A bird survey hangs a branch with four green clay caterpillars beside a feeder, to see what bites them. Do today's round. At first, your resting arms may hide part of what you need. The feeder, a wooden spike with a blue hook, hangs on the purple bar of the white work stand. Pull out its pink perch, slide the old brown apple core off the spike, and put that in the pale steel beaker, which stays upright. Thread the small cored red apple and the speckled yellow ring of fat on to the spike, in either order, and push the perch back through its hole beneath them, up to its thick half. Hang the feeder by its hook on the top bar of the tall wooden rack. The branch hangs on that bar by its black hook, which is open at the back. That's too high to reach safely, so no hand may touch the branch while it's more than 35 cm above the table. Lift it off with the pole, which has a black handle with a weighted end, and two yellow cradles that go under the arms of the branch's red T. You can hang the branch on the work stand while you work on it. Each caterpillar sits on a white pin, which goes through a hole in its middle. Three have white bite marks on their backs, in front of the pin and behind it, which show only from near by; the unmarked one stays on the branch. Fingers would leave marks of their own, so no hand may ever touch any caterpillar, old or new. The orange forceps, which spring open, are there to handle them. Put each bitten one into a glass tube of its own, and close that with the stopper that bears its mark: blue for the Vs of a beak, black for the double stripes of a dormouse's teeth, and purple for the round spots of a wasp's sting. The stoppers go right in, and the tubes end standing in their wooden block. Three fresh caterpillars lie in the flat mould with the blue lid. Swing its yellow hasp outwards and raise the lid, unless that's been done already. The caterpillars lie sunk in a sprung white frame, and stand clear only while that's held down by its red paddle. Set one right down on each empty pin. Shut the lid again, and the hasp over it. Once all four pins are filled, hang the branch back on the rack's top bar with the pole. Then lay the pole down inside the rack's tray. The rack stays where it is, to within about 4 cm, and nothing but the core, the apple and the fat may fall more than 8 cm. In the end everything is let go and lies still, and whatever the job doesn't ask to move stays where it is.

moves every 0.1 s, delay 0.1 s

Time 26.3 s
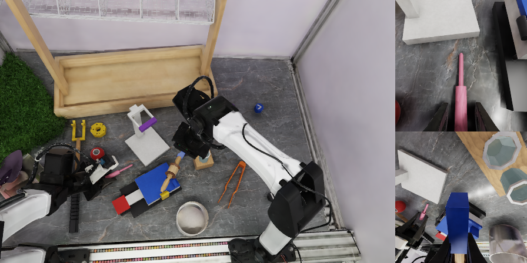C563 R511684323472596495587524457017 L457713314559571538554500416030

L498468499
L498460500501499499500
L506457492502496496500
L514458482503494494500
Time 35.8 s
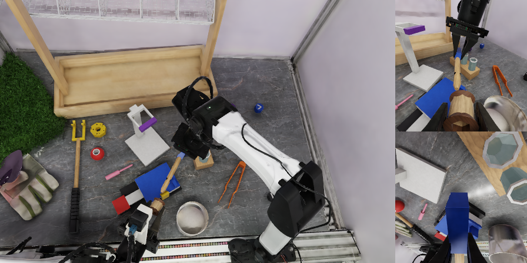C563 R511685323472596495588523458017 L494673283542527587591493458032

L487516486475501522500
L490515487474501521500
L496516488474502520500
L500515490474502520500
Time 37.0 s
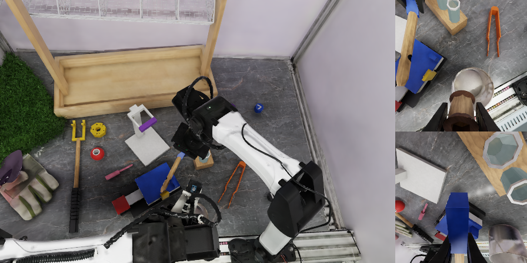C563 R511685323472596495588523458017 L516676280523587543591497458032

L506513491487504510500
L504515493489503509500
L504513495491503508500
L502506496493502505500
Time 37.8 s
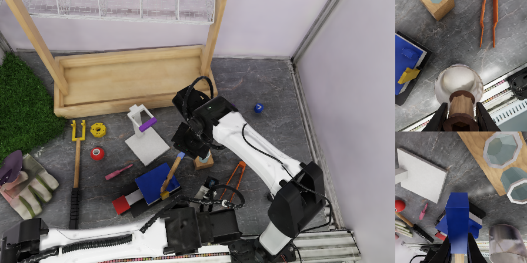C563 R511684323472596495588524458017 L521681279518593531589498455032

L496512498498501503500
L496513498498501503500
L496511498498501503500
L497507499498501503500
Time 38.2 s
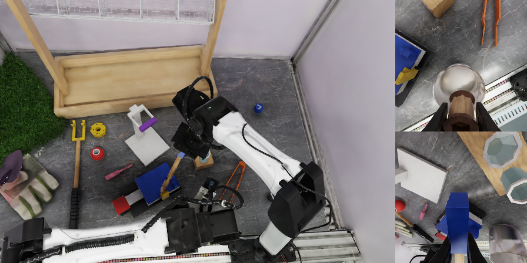C563 R511684323472596495588524458017 L521684279517594530589498455032

L497505499498501503500
L496505498498501503500
L496504498498501503500
L496504499498501503500
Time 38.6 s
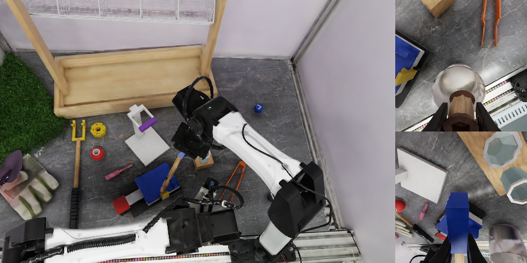C563 R511684323472596495588524458017 L521684279517594530589498455032

L496503499498501503500
L496502499
L497500499
L498499499
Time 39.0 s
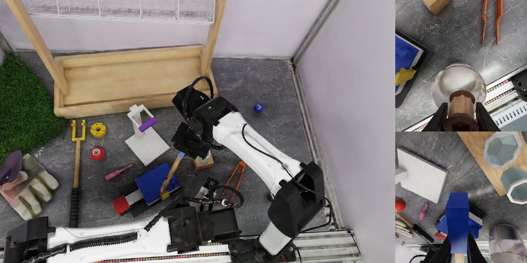C563 R511684323472596495588524458017 L521685279516594528589498454032

hold
hold
hold
L501498500
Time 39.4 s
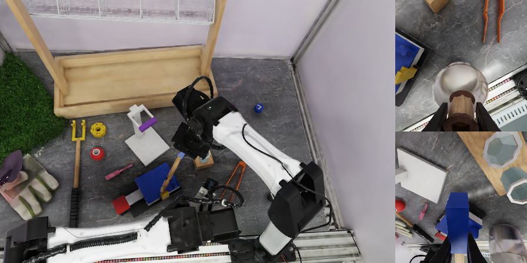C563 R511684323472596495588524458017 L520685279515595528589499454032

L501498500
L501498500
L501498500
L501498500
L501498500
L503504501501499498500
L506509501501500497500
L505518502501500497500
L503525502
L502521502
L502518502
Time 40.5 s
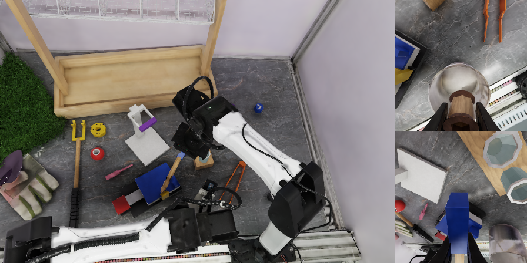C563 R511684323472596495588524458017 L520690279516595528589498454032

L502517502
L499520502
L498518502
L499516502500499501500
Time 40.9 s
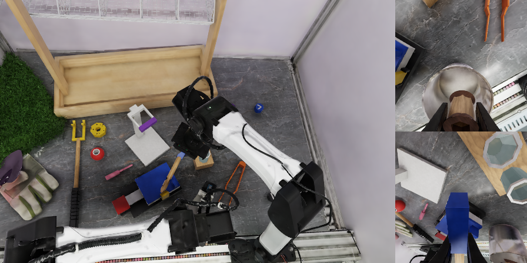C563 R511684323472596495588524458017 L521693279518594528589497454032

L498515502
L497516502500500502500
L495517501
L495516501
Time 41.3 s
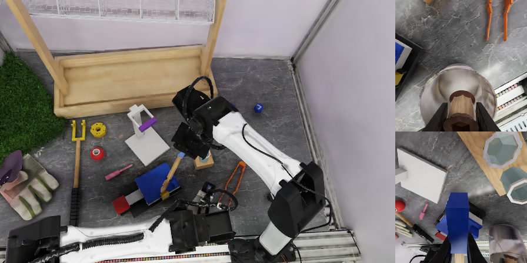C563 R511684323472596495588524458017 L521695279517594528589497454032

L496513501
L498510501
L498509501
L497509501
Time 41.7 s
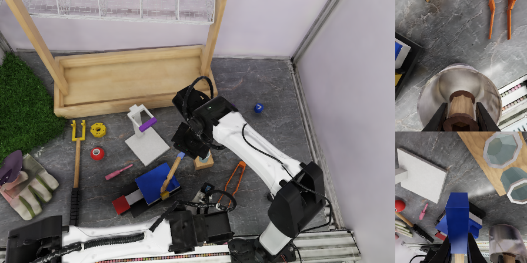C563 R511684323472596495588524458017 L520696279517594528589497454032

L497509501
L497508501
L498505501
hold
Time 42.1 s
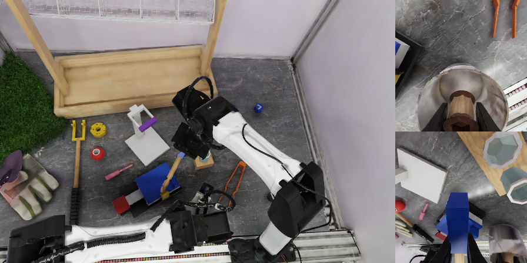C563 R511684323472596495588524458017 L520699279516595528589499454032

hold
hold
hold
hold
L500499500500500501514
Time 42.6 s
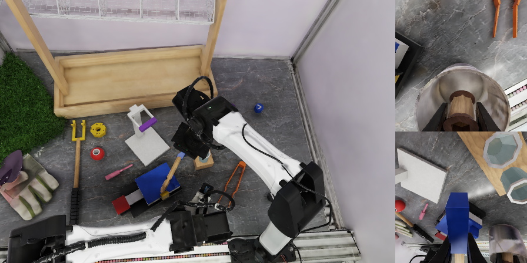C563 R511684323472596495588524458017 L520699279516595528589498454032

L500499500500499501513
L500499500500500501508
hold
L501498500
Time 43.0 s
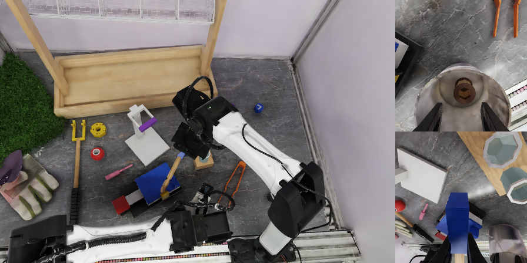C563 R511684323472596495588524458017 L520699279516595528589499454044

L502498501
L501489501
L501480500
L497469500
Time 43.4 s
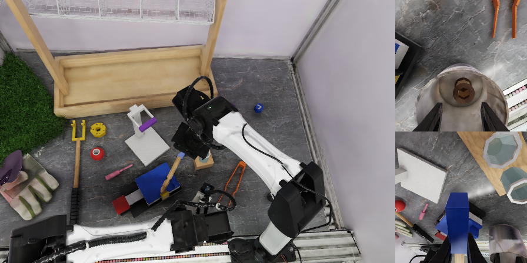C563 R511684323472596495588524458017 L520698279516595528589499454044

L492462500
L474458500500501500500
L458454500501503500500
L444451500501504499500
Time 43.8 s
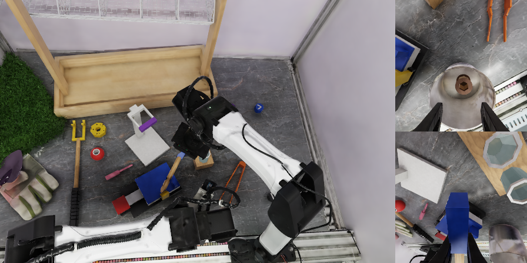C563 R511684323472596495588524458017 L517686280517594528589498454044

L436456499501505500500
L434463502500507502500
L435467505500508502500
L443473509499508503500
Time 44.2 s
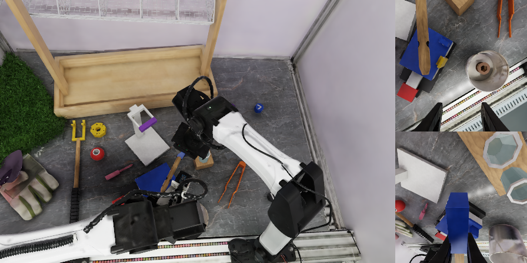C563 R511684323472596495588524458017 L498671281519593530587498451044

L451478510499509502500
L458482509499509503500
L462485512499510502500
L464484515499511501500
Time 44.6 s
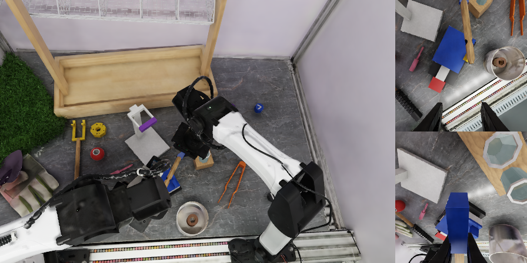C563 R511684323472596495588524458017 L486664286520593530586499448044

L467483519499511500500
L473482522500512499500
L480481525500514498500
L483481527501514497500
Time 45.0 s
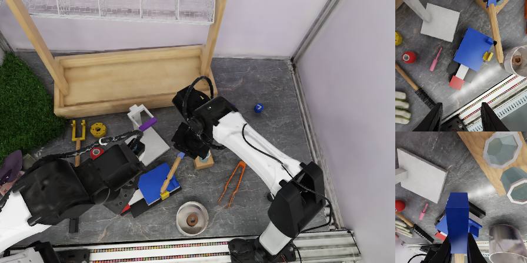C563 R511684323472596495588524458017 L472659297519594529583500445044

L489485530501514497500
L494490532501515498500
L498493534500515497500
L502494537501514497500
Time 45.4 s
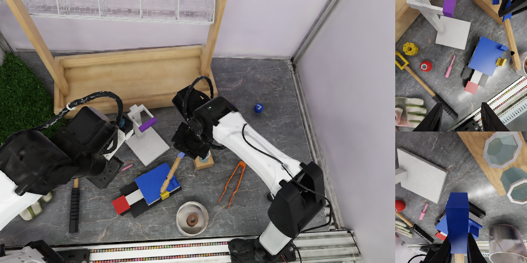C563 R511684323472596495588524458017 L467656307520594528580501440044

L506494538502513496500
L509494538502513496500
L513496540503511495500
L515498541503510495500
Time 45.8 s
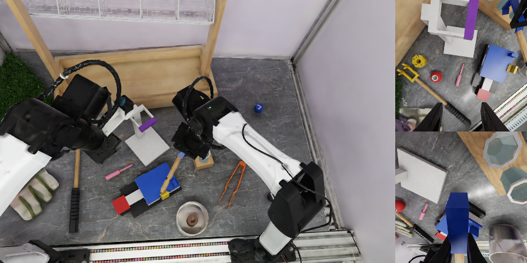C563 R511684323472596495588524458017 L465656321521594525575500434044

L517499541503510495500
L519500543503509495500
L519499543504508494500
L519499538504507494500
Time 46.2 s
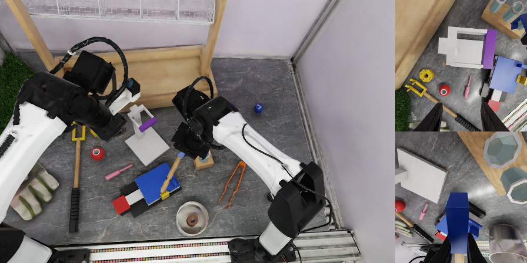C563 R511684323472596495588524458017 L467658335523594524571500430044

L515497526503506495500
L517496520503505495500
L519497516503504495500
L519498514502504495500
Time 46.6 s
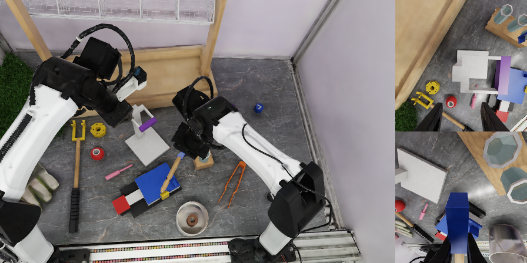C563 R511684323472596495588524458017 L470659344525594525569501427044

L518500512501504496500
L515498508501503496500
L514497505501503496500
L515497503501503496500
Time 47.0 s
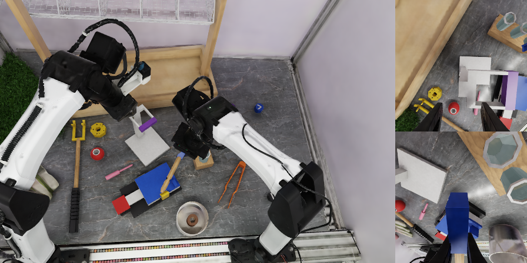C563 R511684323472596495588524458017 L472660349526593525568501427044

L516498504501502496500
L516500504500502496500
L516500505500502497500
L515499504501501497500
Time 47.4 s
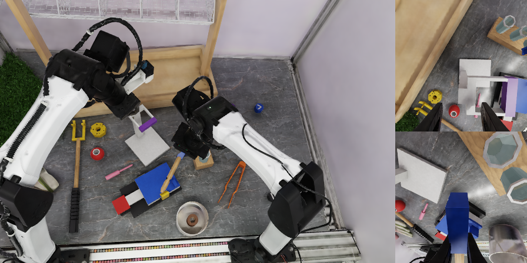C563 R511684323472596495588524458017 L474661350526593525568501426044

L512498501500501497500
L510498499500501497500
L508497500500500497500
L507498500500500497500
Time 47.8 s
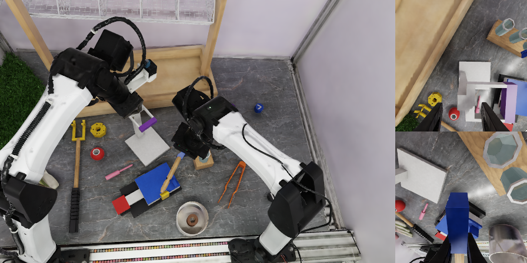C563 R511684323472596495588524458017 L476661351526593525567501426044

L507498499500500497500
L507498499500501497500
L507498499500501497500
L506498499
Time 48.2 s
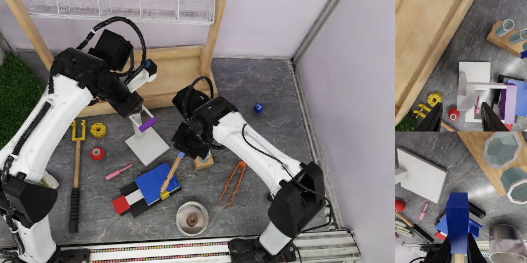C563 R511684323472596495588524458017 L476661351527593525567501426044

L505498500
L503498501
L502499502
L501499502
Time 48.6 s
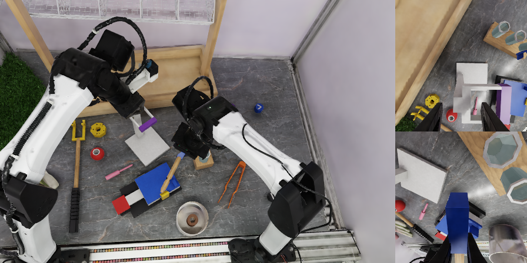C563 R511684323472596495588524458017 L477661351529593525567499426044

hold
hold
hold
hold
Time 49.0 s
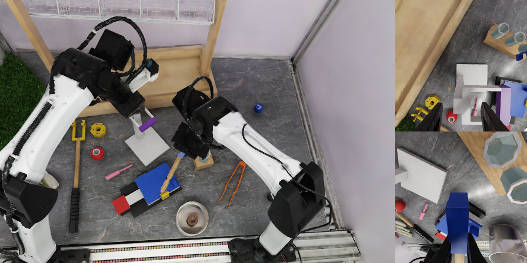C563 R511684323472596495588524458017 L477660351529592525567499426044

L500501498
L501503497500502500500
L501503497
L500503496
L501506498501501499500
L501510500
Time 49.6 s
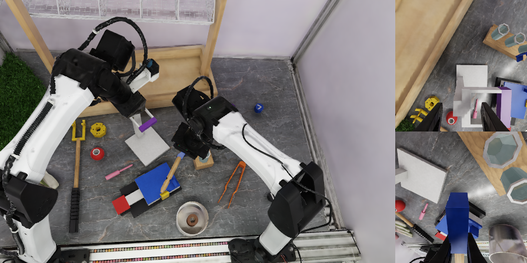C563 R511684323472596495588524458017 L478662352530592525567499425044

L501507499
L500500499503501499500
L500499499504501499500
L499502496
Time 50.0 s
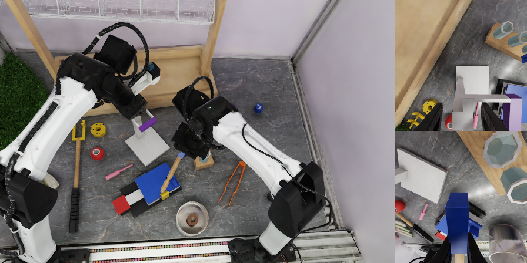C563 R511684323472596495588524458017 L478667352530592524567498425044

L498499495502501499500
L497497495
L497496495502501499500
L497495494
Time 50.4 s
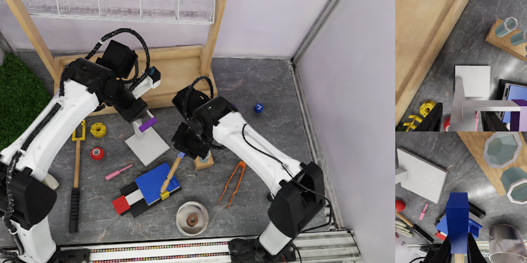C563 R511684323472596495588524458017 L478670352529593523566498425044

L497493495
L497492495
L497491495
L497490495
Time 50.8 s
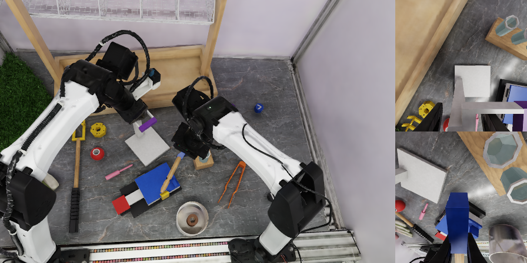C563 R511684323472596495588524458017 L479671352530593523566498425044

L497490495
L497491496
L498495497501501500460
L499500498500501501460
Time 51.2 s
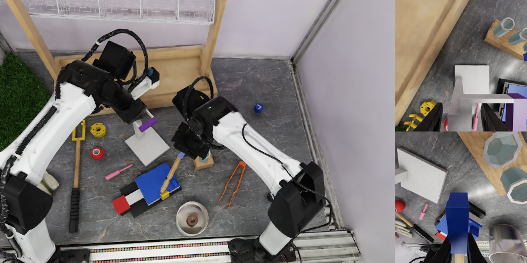C563 R511684323472596495588524458017 L478668351530592525566499425034

L499504499499500501477
L499504499499500501477
L499504499499500501477
L499504499
L499504499
L499504499
L499503499
L499503499
L500503499
L499503499
L499503499
L499503499
L500503499
L499503499
L499503499
L499503499
L497498499
L495493499498500502490
L489492506
L484490513500499501490
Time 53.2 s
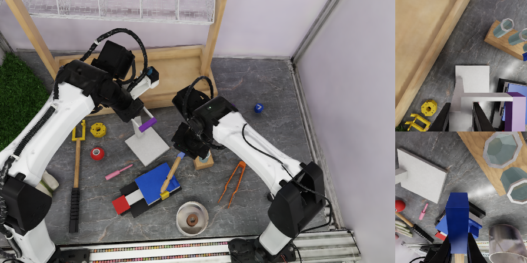C563 R511684323472596495588524458017 L478667351531592525566499425024

L480490516
L475490520501496500490
L477490519501495500490
L477490520502494500490
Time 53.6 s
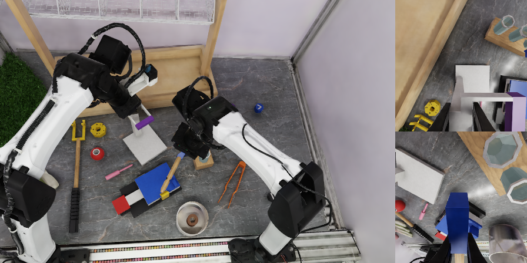C563 R511684323472596495588524458017 L475667353531592522563497422024

L479491520502493500490
L480491521503493499490
L482491519503493499490
L483493519504493500490
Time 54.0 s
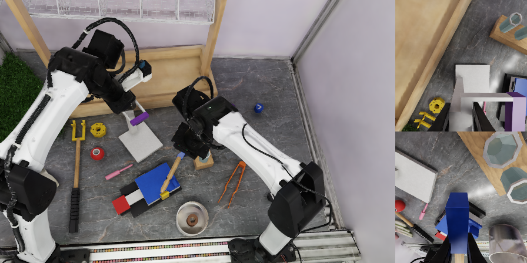C563 R511684323472596495588524458017 L472667355531593521563497423024

L485495519504493500490
L486496518504493500490
L486499518504493500490
L486501517504494500490
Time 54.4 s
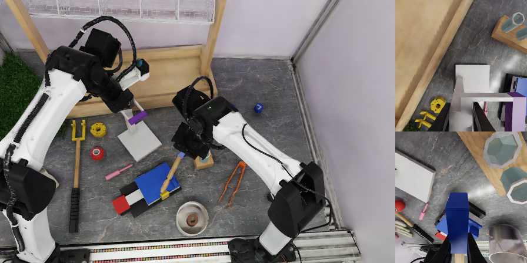C563 R511684323472596495588524458017 L471667356531592521564496423024

L487503517503494500490
L488502516504494501490
L488502516504494501490
L489502516504494501490
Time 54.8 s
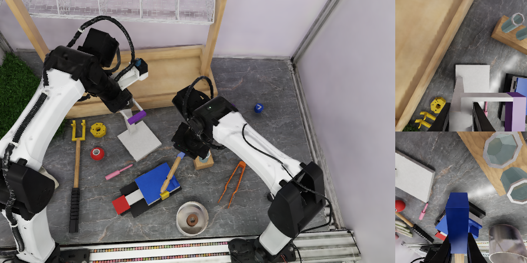C563 R511684323472596495588524458017 L470667356532592521564496423024

L489502516503493501490
L489502517503493502490
L489502516503494502490
L491502514503495502490
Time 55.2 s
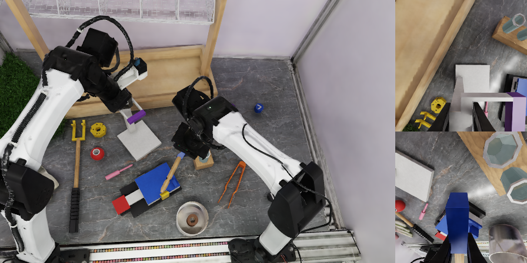C563 R511684323472596495588524458017 L470667357532592522565495424024

L493502512503497502490
L495502510503499502490
L496502508503500502490
L497502507503501502490
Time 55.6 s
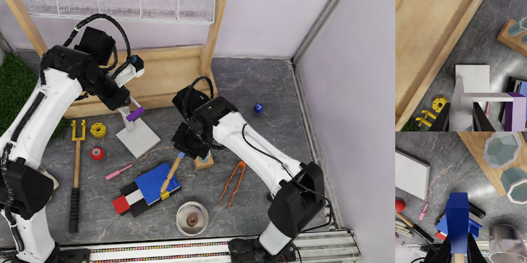C563 R511684323472596495588524458017 L468667358531592524568496427024

L498502506
L499502504
L501502502
L502501499
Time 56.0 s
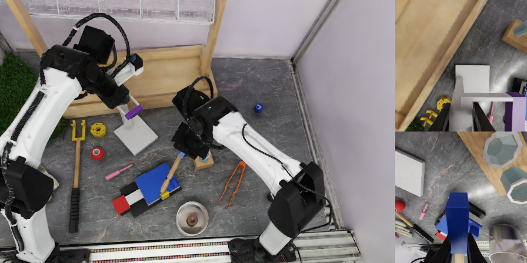C563 R511684323472596495588524458017 L467667360529592527569499427024

L502501498
L502501498
L502501498
L502501498
L502501498
L502501498
L502501498
L502501498
L502501498499501500520
L502501498499501500520
L502501498499501499518
L508494491498502496500
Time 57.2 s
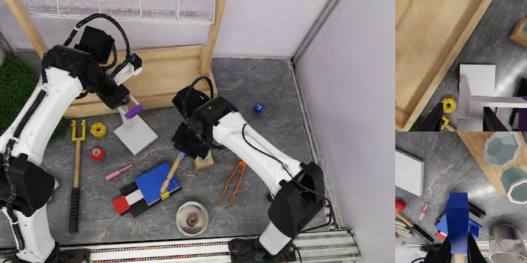C563 R511684323472596495588524458017 L465670362526593527569502428043

L508491490499501496500
L508491490499501496500
L506485487497501497500
L504479484496501498500
L502471485498501497500
L500468488500501497500
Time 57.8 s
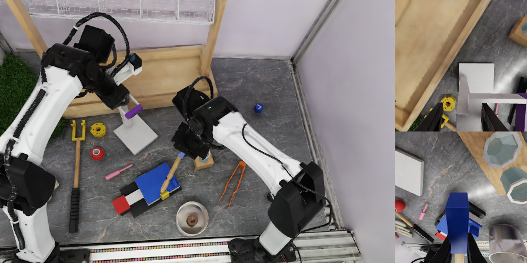C563 R511684323472596495588524458017 L465666362526593527569502428043

L490478479499501497500
L479483470498501497500
L476487468498501497500
L473489475499500497500
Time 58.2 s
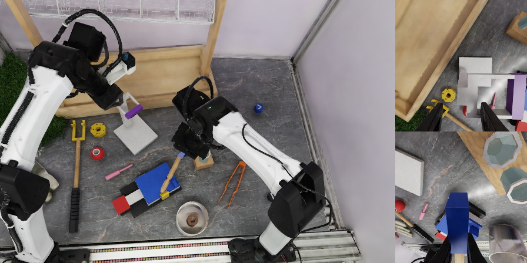C563 R511684323472596495588524458017 L459663356526593526570501429043

L470498481497500499500
L471505485496499499500
L470509490495498500500
L470509492496498501500
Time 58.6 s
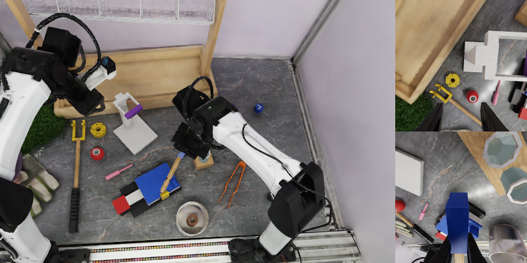C563 R511684323472596495588524458017 L447666352522595523573499432043

L470508495497498501500
L469513494495496503521
L469517494494495504521
L472520495494494504511
